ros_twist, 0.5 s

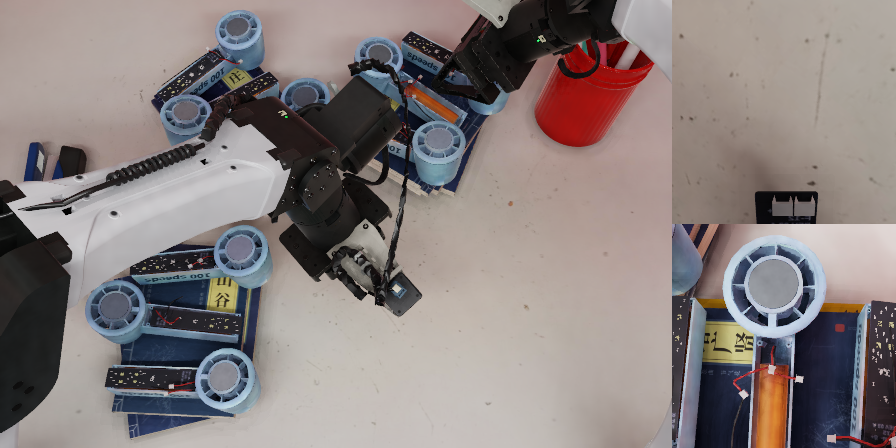R 472 -151 153, 29 53 -79, 84 -53 -5, 72. L 276 -39 58, -3 -33 -94, -61 75 -25, 19. Camera -2 -3 711, 44 -2 -90, -2 -100 1

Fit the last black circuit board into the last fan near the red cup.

right_twist: {linear: {x: -0.120, y: 0.042, z: 0.017}, angular: {x: 0.40, y: -0.19, z: 0.34}}
right_gripper: {position: 0.074}
left_twist: {linear: {x: -0.029, y: 0.055, z: 0.066}, angular: {x: -0.56, y: 0.22, z: 0.24}}
left_gripper: {position: 0.000}
